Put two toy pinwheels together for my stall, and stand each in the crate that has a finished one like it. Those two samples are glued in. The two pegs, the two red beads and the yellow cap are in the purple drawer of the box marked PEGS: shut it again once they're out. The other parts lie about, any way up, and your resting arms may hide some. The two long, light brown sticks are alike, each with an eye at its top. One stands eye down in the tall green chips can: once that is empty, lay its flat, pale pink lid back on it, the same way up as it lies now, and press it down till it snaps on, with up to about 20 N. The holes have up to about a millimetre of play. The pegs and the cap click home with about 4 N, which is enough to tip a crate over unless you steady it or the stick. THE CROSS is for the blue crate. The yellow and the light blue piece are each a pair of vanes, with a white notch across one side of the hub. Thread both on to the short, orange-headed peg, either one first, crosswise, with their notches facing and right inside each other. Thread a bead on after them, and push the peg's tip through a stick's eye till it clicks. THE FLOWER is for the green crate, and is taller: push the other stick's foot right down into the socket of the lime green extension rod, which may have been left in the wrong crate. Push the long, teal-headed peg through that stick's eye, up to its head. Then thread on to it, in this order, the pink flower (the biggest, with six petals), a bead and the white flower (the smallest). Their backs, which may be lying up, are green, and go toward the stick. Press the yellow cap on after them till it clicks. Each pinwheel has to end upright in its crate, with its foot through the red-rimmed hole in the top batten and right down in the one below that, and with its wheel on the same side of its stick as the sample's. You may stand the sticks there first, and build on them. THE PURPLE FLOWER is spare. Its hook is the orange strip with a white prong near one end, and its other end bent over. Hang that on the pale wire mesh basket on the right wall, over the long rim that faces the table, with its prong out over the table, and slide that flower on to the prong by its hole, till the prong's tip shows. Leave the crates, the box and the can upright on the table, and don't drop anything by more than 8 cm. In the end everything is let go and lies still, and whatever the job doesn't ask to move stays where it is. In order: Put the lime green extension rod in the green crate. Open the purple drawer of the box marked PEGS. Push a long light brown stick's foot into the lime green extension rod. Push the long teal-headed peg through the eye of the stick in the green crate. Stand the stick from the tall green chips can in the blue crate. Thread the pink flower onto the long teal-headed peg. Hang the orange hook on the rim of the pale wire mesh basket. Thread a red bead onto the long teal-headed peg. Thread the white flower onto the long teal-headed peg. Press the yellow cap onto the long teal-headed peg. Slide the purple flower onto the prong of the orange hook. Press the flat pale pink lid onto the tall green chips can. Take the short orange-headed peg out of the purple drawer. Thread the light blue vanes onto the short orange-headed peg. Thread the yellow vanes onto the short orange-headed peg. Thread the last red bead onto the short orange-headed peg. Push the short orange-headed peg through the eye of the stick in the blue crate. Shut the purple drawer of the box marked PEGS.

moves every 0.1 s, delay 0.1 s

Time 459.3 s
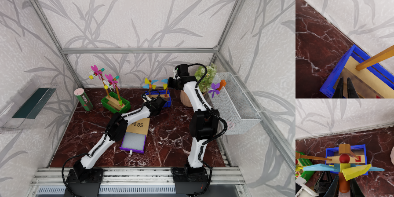C550 R539656414472572564594534503017 L504694414472540587576454546004

R501485523511501501490 L499533494491503504500
R501485523512501501490 L499533493491503504500
R502485523512501501490 L499533493491503504500
R502485523512501501490 L499533494491503504500
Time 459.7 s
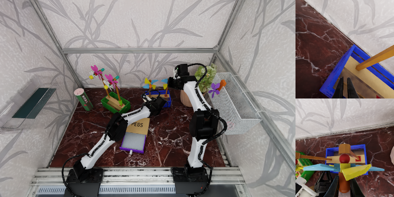C550 R539656414472572563594534503017 L504694414472540587576454546004

R502485523512501501490 L499533494490503504500
R501489517509500501490 L499533494491503504500
R500493511507500501490 L500533493491503504500
R500496505504499501490 L499533494491503504500
R500500499502499501490 L499533494491503504500
R500500500502499501516 L499518496495502502500
R501500500502500501516 L500503499499501501500
R501500500502500500514 L500501499500500500500
R502499488 L501490493
R504497476 L503479486
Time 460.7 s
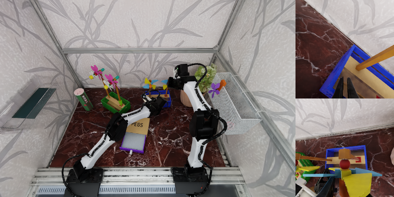C550 R539656415472571564594534503032 L504694414472540587576454546004

R505495466501500500519 L505471474497503503500
R506487465502500501519 L505463465496504504500
R506484469504500501510 L507458461497505504500
R506487471502501500510 L506457458498507503500
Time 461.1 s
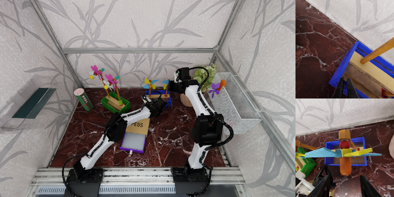C550 R540655404472572563594534503050 L504694405472545585581465546004

R507492470498501500509 L501459458498508503500
R508494468496502500505 L496463457498508503500
R508499474495502500500 L495466459498508503500
R506503480495502500500 L493471460498509503500
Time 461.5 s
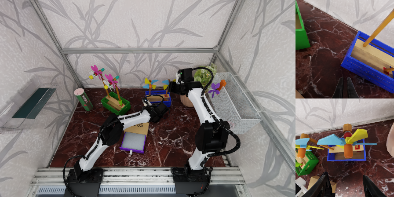C550 R541651398472572564594534503059 L502690390475549583588475541004

R505506488496501500500 L491475459498509504500
R504508491497501500500 L495476474501507501500
R504507492497501500500 L495475476502507499507
R504506492 L492477474501508499507
